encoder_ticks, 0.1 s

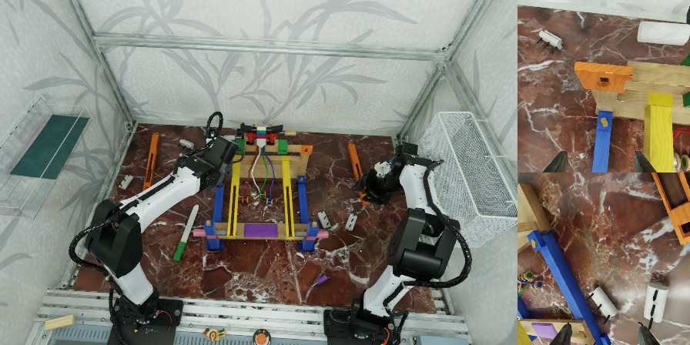R joints -15 102 83 -62 -27 14, 368 -320 129, 25 41 -88, -38 -79 -48, 47. L joints -31 96 79 -35 -28 -30, 416 145 178, 69 13 -71, 16 -99 -2, 48. Camera -155 -23 967, 57 3 -82, 6 -100 0
1882,3207,2989,1343,1739,2205,47,1701,3145,2952,1654,1728,1702,48

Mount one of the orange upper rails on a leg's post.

1879,3223,2990,1439,1796,2142,48,1763,3091,2881,1704,1793,1794,48
